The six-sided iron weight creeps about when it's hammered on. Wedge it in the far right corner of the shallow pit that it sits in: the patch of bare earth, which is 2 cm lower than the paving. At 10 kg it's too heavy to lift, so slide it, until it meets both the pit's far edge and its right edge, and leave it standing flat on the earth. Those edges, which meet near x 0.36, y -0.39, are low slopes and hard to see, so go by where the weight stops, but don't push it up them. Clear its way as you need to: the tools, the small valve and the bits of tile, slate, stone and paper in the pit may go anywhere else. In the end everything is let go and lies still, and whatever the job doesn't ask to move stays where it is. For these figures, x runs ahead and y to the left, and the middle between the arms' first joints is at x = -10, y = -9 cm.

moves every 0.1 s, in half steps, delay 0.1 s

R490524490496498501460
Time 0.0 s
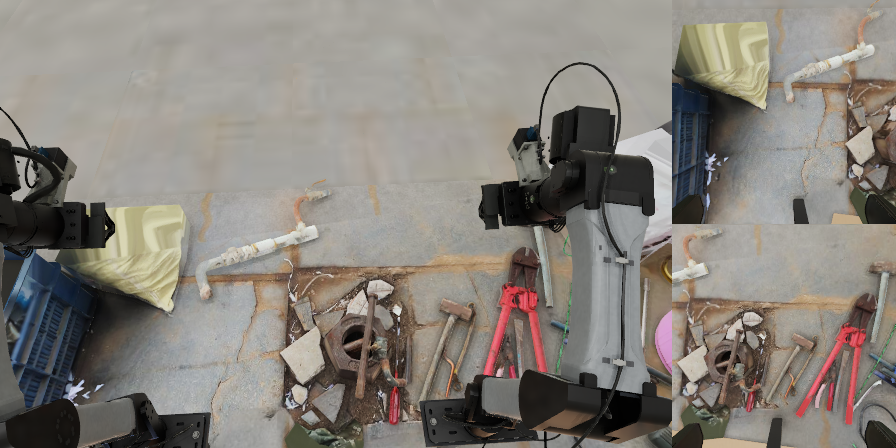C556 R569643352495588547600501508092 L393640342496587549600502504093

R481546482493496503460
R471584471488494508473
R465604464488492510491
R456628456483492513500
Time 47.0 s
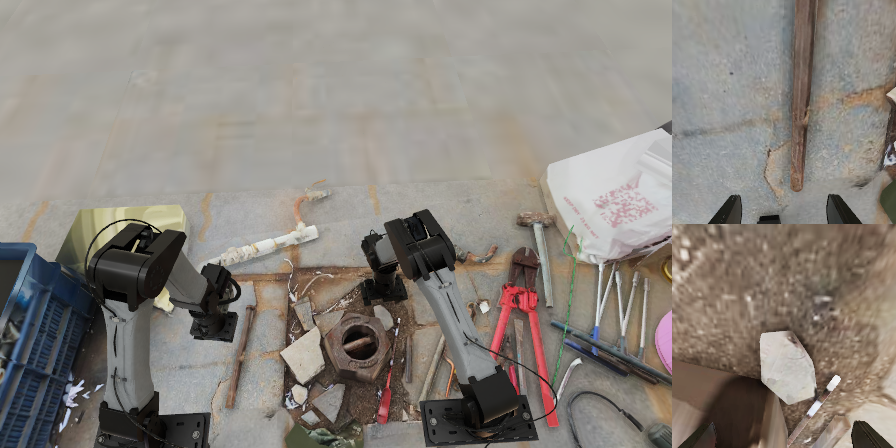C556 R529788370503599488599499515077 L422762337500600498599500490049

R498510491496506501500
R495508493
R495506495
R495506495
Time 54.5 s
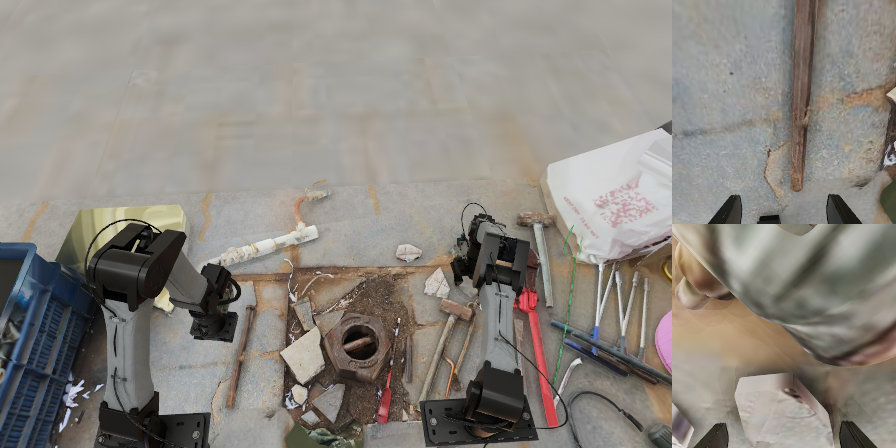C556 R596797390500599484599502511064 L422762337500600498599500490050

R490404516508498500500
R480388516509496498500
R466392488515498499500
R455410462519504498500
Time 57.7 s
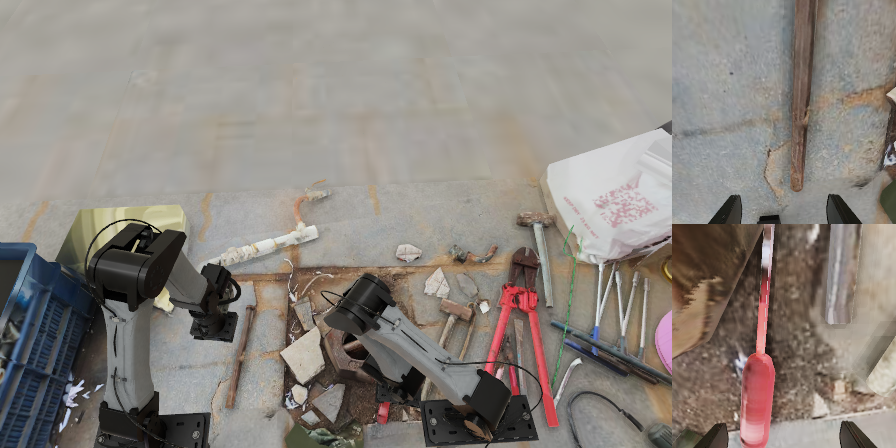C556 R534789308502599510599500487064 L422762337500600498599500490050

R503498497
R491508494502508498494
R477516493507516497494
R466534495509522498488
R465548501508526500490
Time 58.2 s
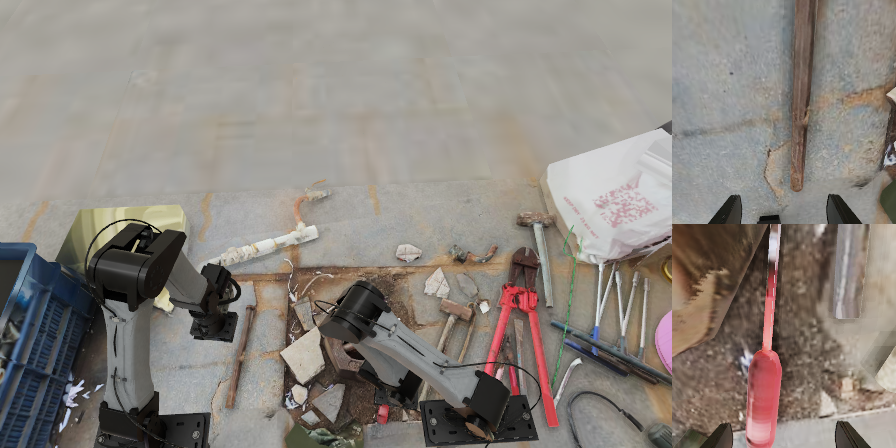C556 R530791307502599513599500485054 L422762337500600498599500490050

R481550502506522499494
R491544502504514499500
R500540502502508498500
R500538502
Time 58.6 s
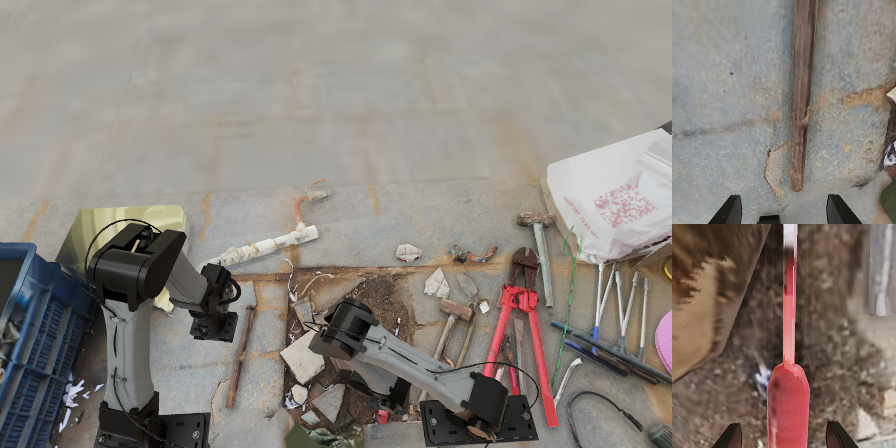C556 R528798307503599515597501477049 L422762337500600498599500490050

R500526500
R500514500
R497506503
R495504503
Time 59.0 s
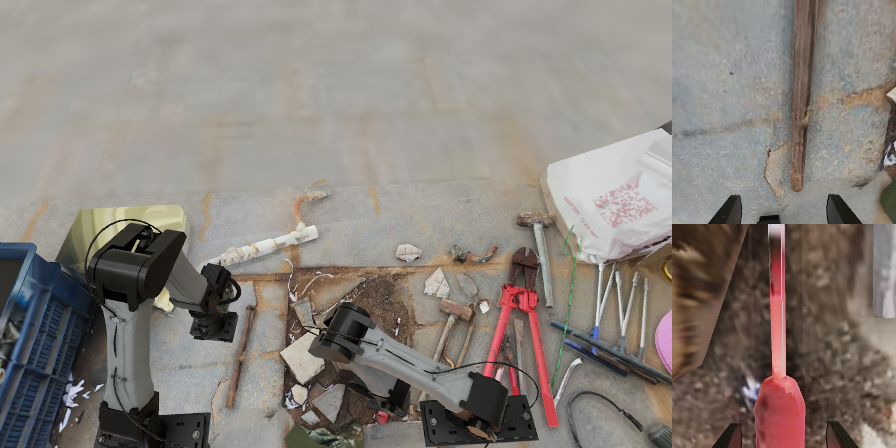C556 R528801307504599515597500476049 L422762337500600498599500490050

R495504503
R497504503
R498504502
hold
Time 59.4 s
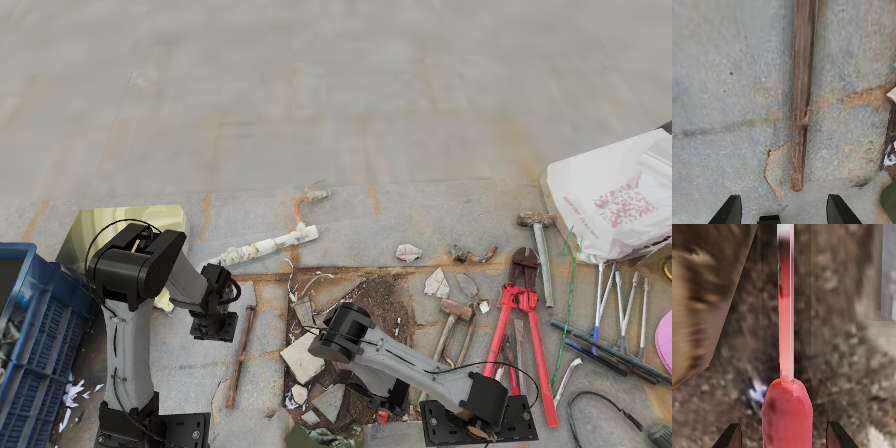C556 R528801307503599515597501476049 L422762337500600498599500490050

hold
hold
hold
R502500500500500500460
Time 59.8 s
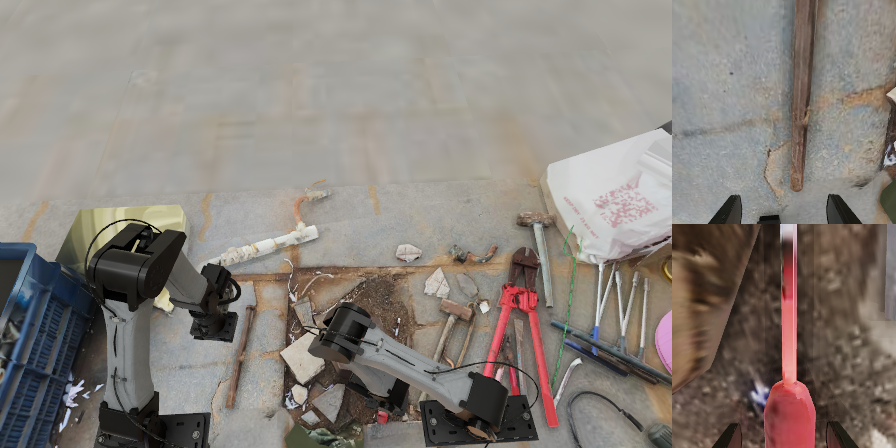C556 R527801307503599516597501476049 L422762337500600498599500490050

R502500500500500500460
R500500500500500500474
R500498500500500500476
R498498500500500500476
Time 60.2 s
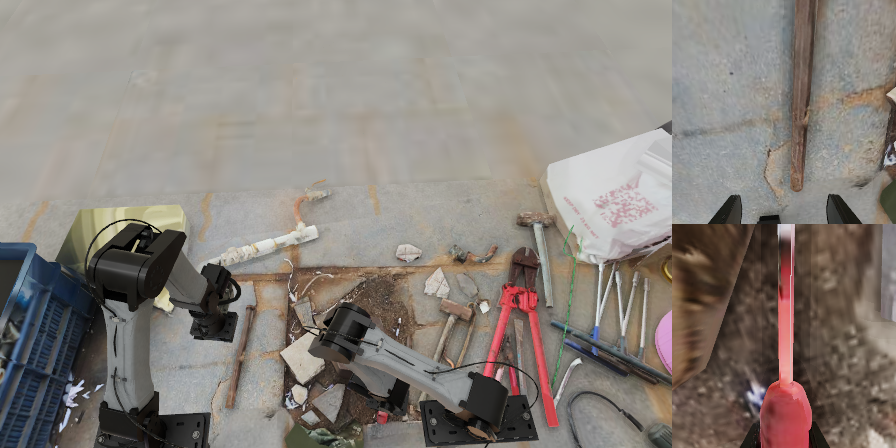C556 R528801307504599515597500476025 L422762337500600498599500490050

R498498502500500500476
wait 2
R491488504
R484478507501500504490
R482458508
R475438511505500507490
R481408514503502507490
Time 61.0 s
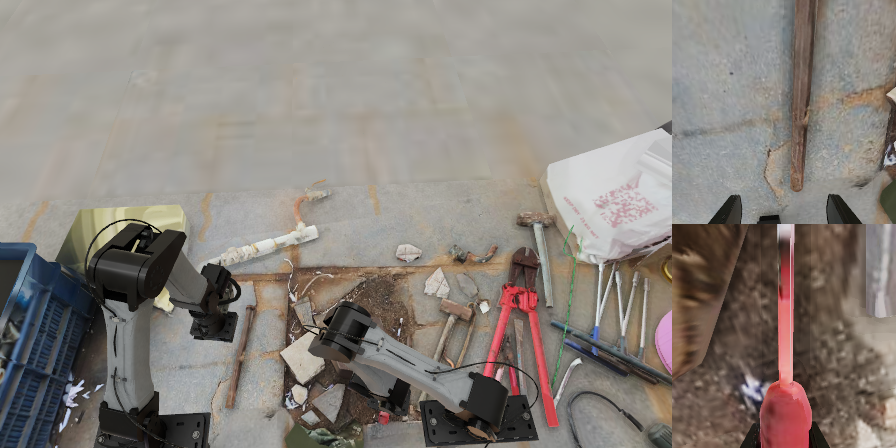C556 R528797307504599515597499476025 L422762337500600498599500490050

R493388515501506504490
R491384523503506505490
R480392535505506507490
R478426575508474502490
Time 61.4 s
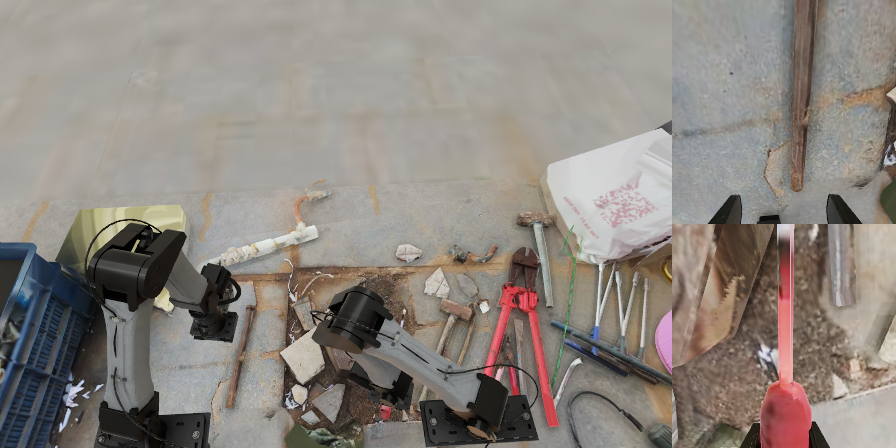C556 R528780308505599515596499473025 L422762337500600498599500490050

R481454608511444496490
R495486638509416486490
R495504656511396480490
R482504680514386483490
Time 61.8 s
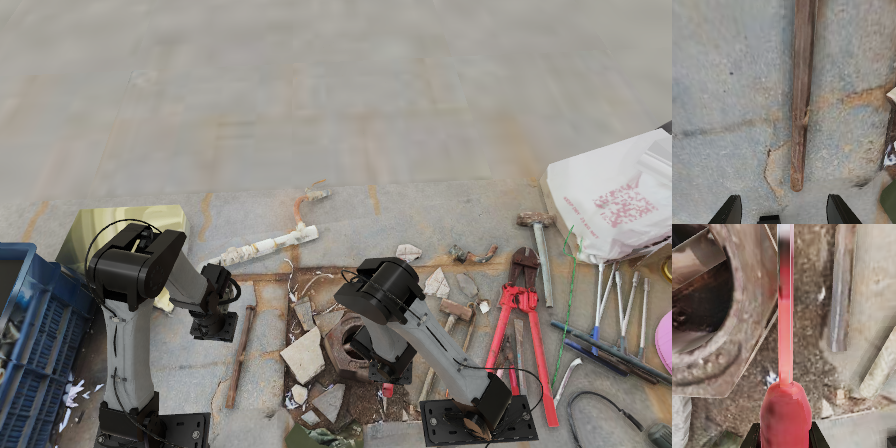C556 R529777326506598517600494498025 L422762337500600498599500490050

R478502688516382481490
R483502685515380479490
R486506679513382478490
R484508677513382478490
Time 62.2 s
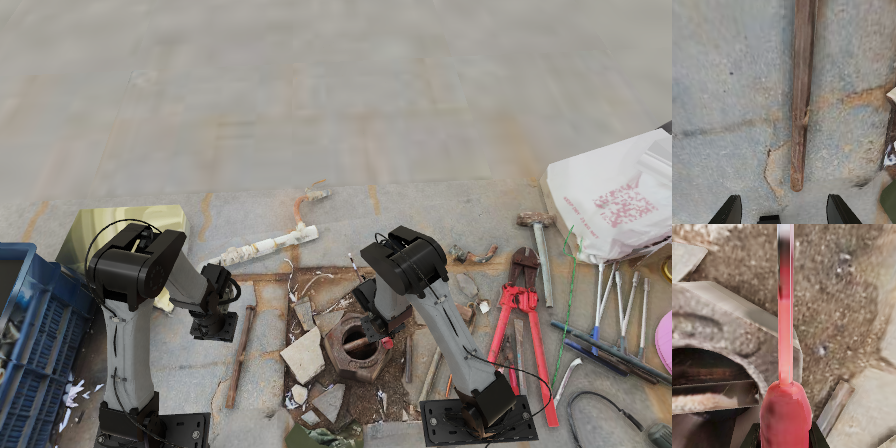C556 R525777357502596528587485546025 L422762337500600498599500490050

R479508675512382480490
R474506678512382482490
R471506680514384485490
R471510674513386488490
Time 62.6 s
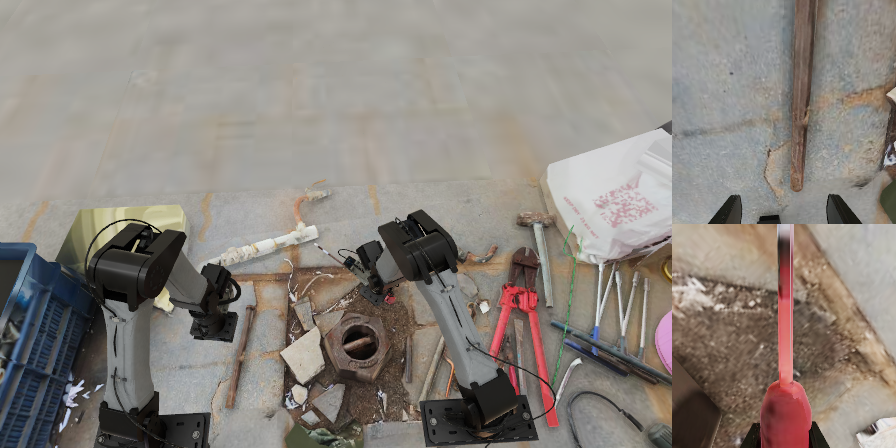C556 R523779386498595532550473582025 L422762337500600498599500490050

R473516664511386488490
R474532629510406492490
R476544601513426499490
R480556557507452504490
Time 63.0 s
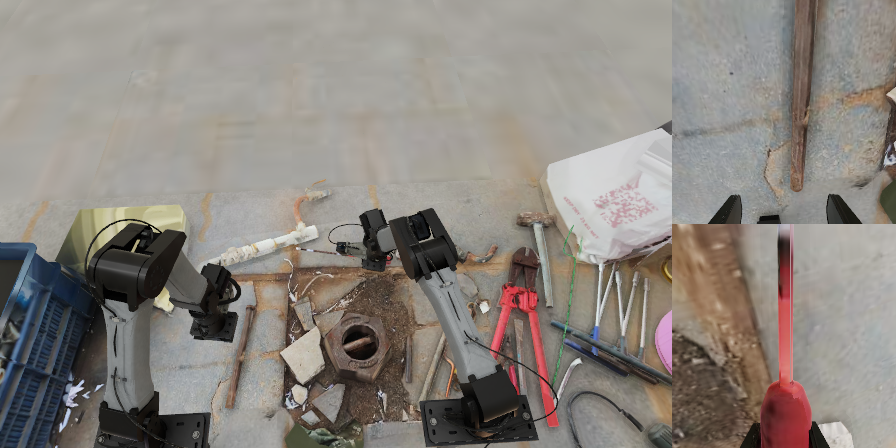C556 R521784410490594533508468594025 L422762337500600498599500490050

R485562530505470505490
R489552514503482507490
R490540510502488509490
R489516514502492509490
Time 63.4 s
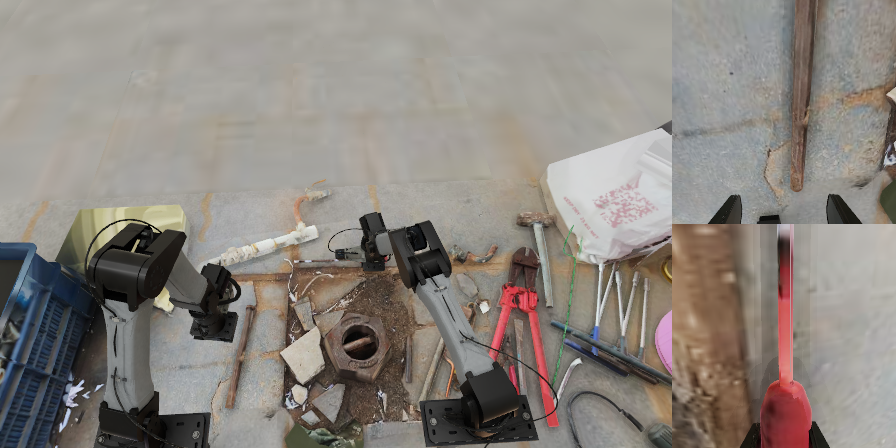C556 R520795412488594532498467595025 L422762337500600498599500490050

R491504512502494509490
R494500511503494507490
R494500509501494506490
R494500509501494506490
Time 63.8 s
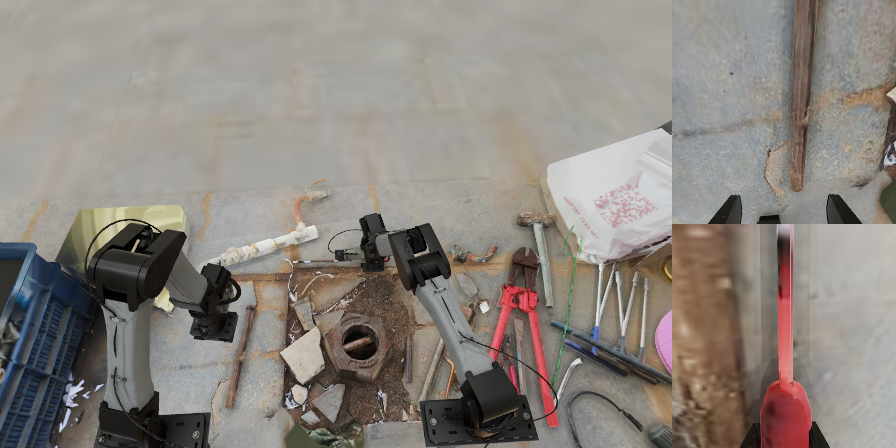C556 R519795412487594533497467594025 L422762337500600498599500490050

R494500509501496506490
R495500505501496506490
R497500503501498506490
R499498506
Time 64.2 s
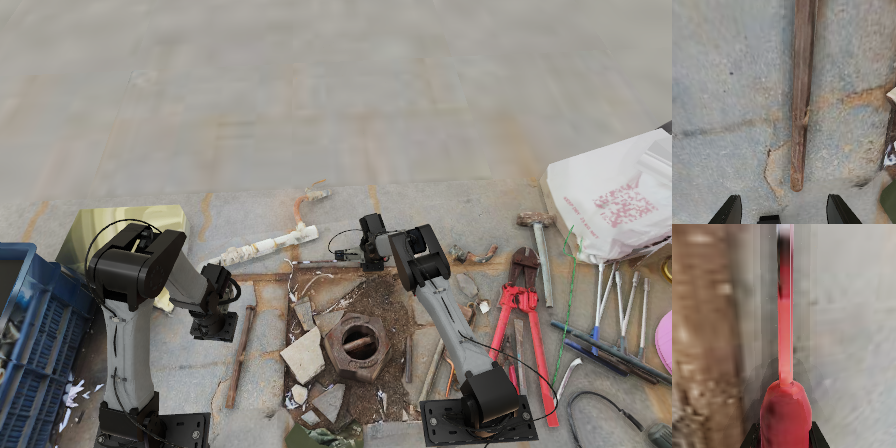C556 R519796412485593532496467594025 L422762337500600498599500490050

R499498506
R499496506
R499498504
R499498504
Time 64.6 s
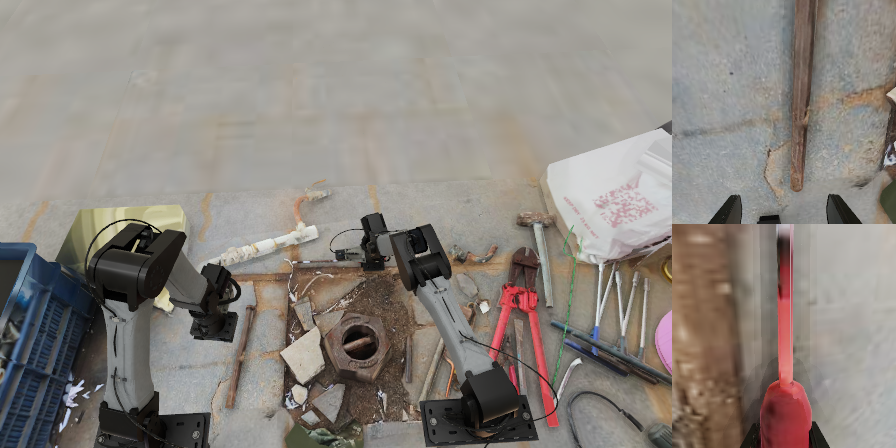C556 R519796413484593532496467594025 L422762337500600498599500490050

hold
hold
hold
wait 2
R500500500500500500518
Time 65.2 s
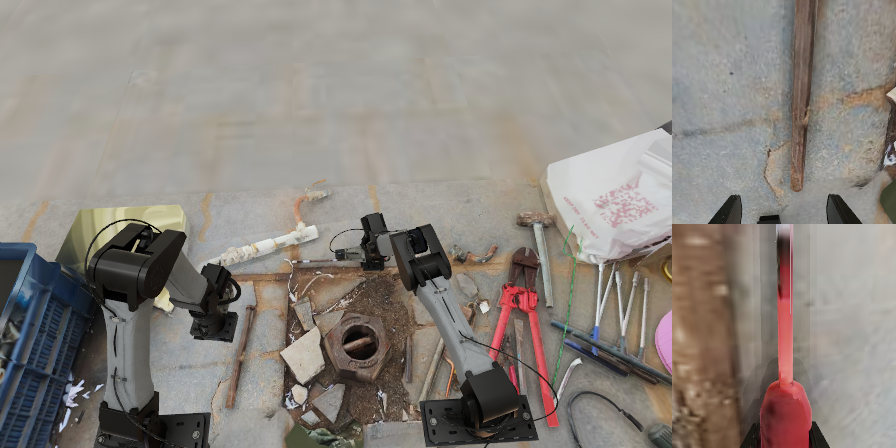C556 R519796413483593532496466594025 L422762337500600498599500490050

R500498500500500500518
R500498500500500500515
hold
hold
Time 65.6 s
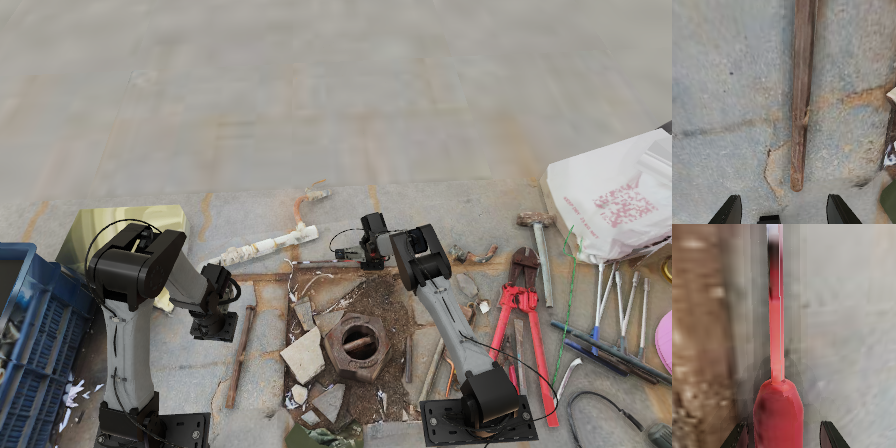C556 R518796413483593533496466594042 L422762337500600498599500490050

hold
R499484506
R497466512502500500500
R494444511
R492422510
R482388500504498501500
